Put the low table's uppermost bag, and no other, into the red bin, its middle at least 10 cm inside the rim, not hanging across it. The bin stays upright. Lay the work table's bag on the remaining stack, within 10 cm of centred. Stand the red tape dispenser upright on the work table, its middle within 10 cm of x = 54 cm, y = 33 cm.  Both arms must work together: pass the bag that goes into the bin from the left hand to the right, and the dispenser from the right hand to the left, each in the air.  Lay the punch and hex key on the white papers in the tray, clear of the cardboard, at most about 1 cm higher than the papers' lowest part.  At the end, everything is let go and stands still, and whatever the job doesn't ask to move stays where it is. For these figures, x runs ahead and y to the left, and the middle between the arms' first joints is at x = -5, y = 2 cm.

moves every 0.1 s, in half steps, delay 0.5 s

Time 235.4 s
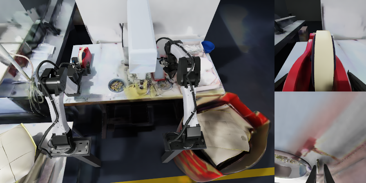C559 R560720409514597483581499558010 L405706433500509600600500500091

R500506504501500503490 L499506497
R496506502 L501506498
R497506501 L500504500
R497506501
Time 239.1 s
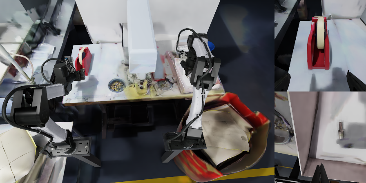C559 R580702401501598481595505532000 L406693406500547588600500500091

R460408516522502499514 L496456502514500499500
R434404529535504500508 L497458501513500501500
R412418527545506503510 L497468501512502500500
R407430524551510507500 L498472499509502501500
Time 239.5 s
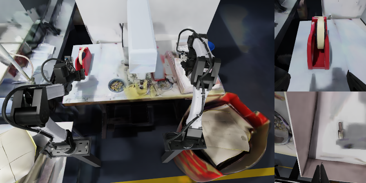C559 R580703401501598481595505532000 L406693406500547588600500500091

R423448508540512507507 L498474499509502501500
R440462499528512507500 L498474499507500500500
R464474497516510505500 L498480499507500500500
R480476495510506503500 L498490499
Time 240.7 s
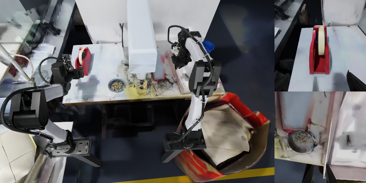C559 R562690406499600510596499528017 L405687406500541591600500500091

hold
hold
hold
hold
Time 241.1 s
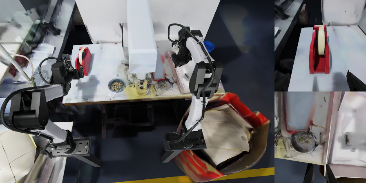C559 R561686406498599514596498528017 L405687406500541591600500500091

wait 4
R501526503493500496500
R501552503488502493500
R502586504481504489500
R508618502471506485500
R512626500471508485500
R516618500478506487500
R517592499486504489500
R516574496490504489500
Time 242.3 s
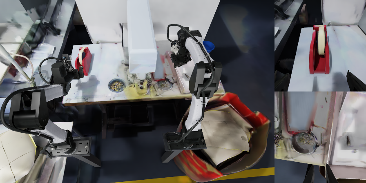C559 R560688406498599513596498528017 L405687406500541591600500500091

R515552495493502491500
R513536494492502493500
R510528494492502493500
R510524494492502493500
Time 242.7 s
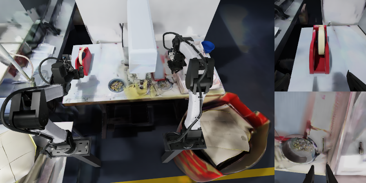C559 R560704407501600502597498526017 L405687406500541591600500500091

R512524495492502493500
R510524494492500493500
R509520496494500494500
R505510499
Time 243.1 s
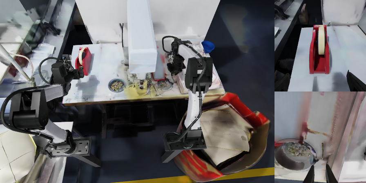C559 R560709407503600502597497525017 L405687406500541591600500500091

R503504499
hold
hold
hold
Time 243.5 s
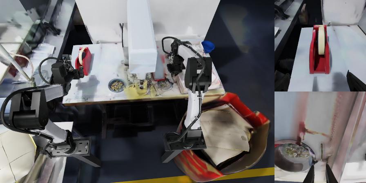C559 R561711406504600500597496525017 L405687406500541591600500500091

hold
R500514500499500502495
R500526500499500502495
R501528498
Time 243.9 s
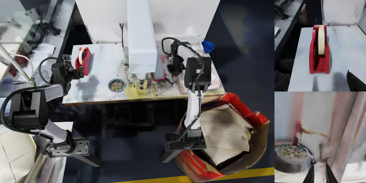C559 R562712406506600499597495525017 L405687406500541591600500500091

R502530497
R502526497
R501524498
R502520497
R504520498
R504520498
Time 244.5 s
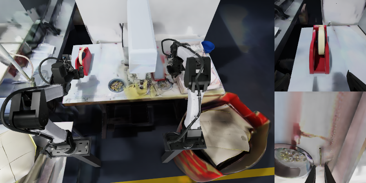C559 R562715406506600499597495525012 L405687406500541591600500500091

R504522498
R504518498
R504512498
R504512498
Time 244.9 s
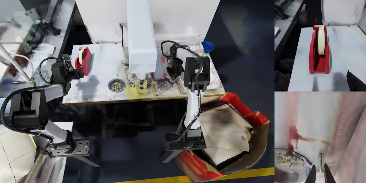C559 R562719406506600498597495525012 L405687406500541591600500500091

R504510498
R504510498
R504510498
R504512498
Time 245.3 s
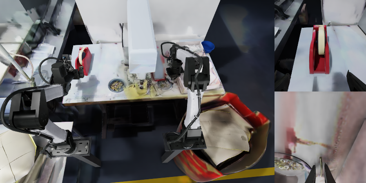C559 R562720406506600499597495525012 L405687406500541591600500500091

R504510498
R504512498
R504510498
R504510498
R504512498
R504510498
R504510498
R504510498499500502488
R502510497499500502488
R503510495
R503510495
R503510495
R502510497
R500510496
R500510496
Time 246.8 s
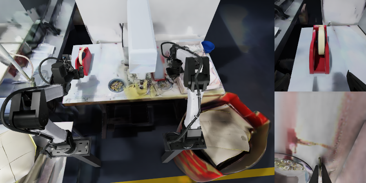C559 R562720407506600499597495525004 L405687406500541591600500500091

R501510494
R501510494
R501510494
R501510494
R500510496
R503510495
R502510497
R502510497
R501510494
R500510496
R500488496
R499466495
R496428495
R494390503
R495358520513500501497
R496342523518500501497
R531358514520498502497
R565380508522496502497
R599416494518494501497
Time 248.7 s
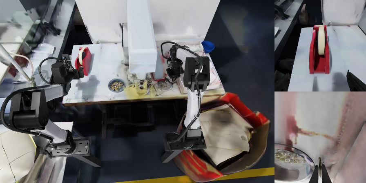C559 R562718403506600492597496525004 L405687406500541591600500500091

R619442487515492502497
R614472479512488500497
R605496476509486501497
R566532483509486501497
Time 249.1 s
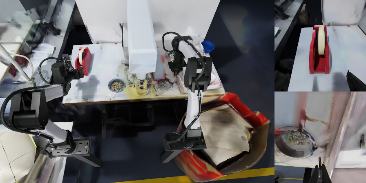C559 R563703403506600492597496525004 L405687406500541591600500500091

R537556489509486501497
R511556493507488500497
R500546496505492499497
R500532500504494500497
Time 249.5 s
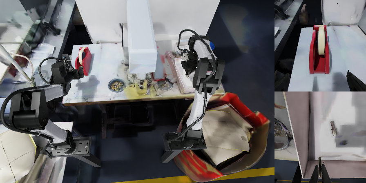C559 R582701401505600495597497524004 L405687406500541591600500500091

R500526500
R502512501
hold
R499494502502498501514
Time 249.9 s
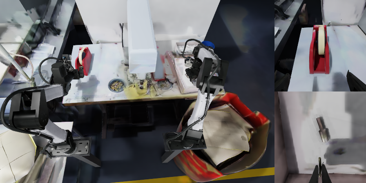C559 R589714399505600497596496527004 L405687406500541591600500500091

R499494502502498501511
R499494502502498501508
R497496501
R497496501
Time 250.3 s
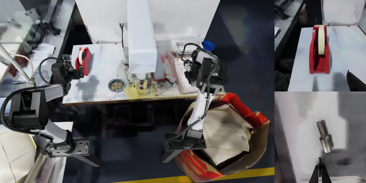C559 R589719398505600498596496528004 L405687406500541591600500500091

R497496501
R497496501
R497496501
R497472501
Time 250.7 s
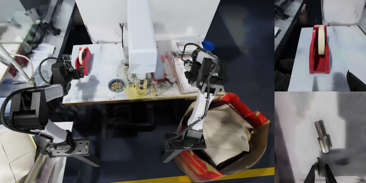C559 R590719399506600498596495529015 L405687406500541591600500500091

R497450501
R500412496504500500517
R508378502512500495518
R511364502517500494524
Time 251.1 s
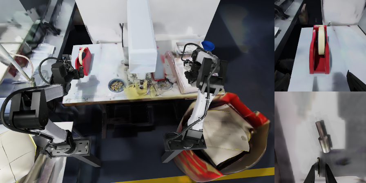C559 R590719399506600498595495530015 L405687406500541591600500500091

R513368505520500493516
R514396504516502493515
R514420504513502494508
R512444507510502494500
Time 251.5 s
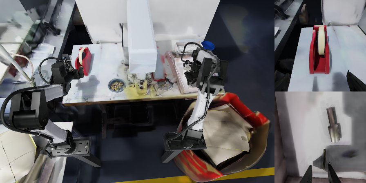C559 R588715394503600492595500530028 L405687406500541591600500500091

R513456510510502494500
R512460512512500495500
R512462512512500495500
R512462512512500495500
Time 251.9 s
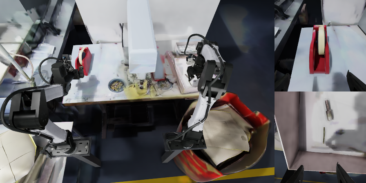C559 R588700392503600495595498530053 L405687406500541591600500500091

R508468510510502494500
R506480506505500496500
R504494500
hold
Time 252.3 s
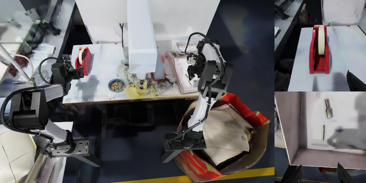C559 R589698392503600495595499530055 L405687406500541591600500500091

R503504499
R503504499
hold
hold
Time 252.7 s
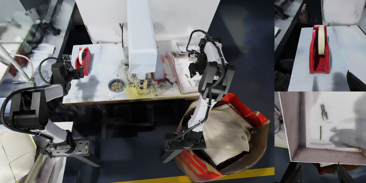C559 R589693393504600500595496530055 L405687406500541591600500500091

hold
hold
hold
hold
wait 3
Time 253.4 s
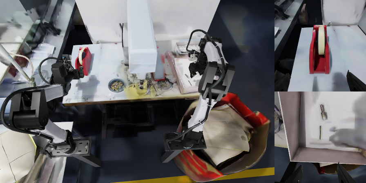C559 R590693393505600500595495530055 L405687406500541591600500500091

hold
hold
hold
hold
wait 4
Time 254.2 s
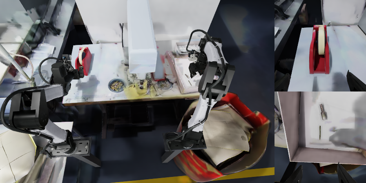C559 R590693393505600500595495530055 L405687406500541591600500500091

done
